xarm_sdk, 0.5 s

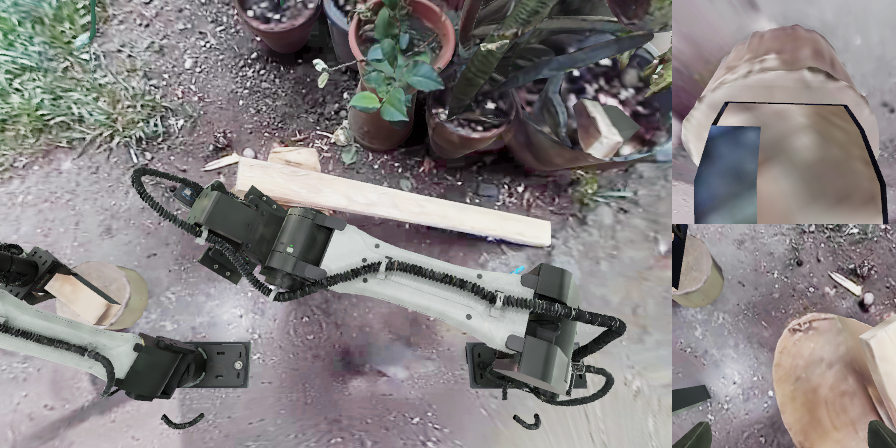R 215 211 412, 32 53 -79, 86 -52 0, 87. L 161 658 157, -10 -16 -98, 85 -53 0, 52. Camera 65 46 972, 28 0 -96, 0 -100 0
right.set_servo_cartesian([215.4, 210.9, 411.7, -179.8, -38.0, 58.8])
right.set_gripper_position(786)
left.set_servo_cartesian([160.7, 657.9, 156.7, 179.8, 11.1, 57.8])
left.set_gripper_position(470)

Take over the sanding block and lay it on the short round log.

right.set_servo_cartesian([216.7, 211.3, 416.5, -179.9, -38.6, 58.6])
right.set_gripper_position(794)
left.set_servo_cartesian([166.8, 669.7, 129.5, 179.7, 9.5, 57.8])
left.set_gripper_position(102)
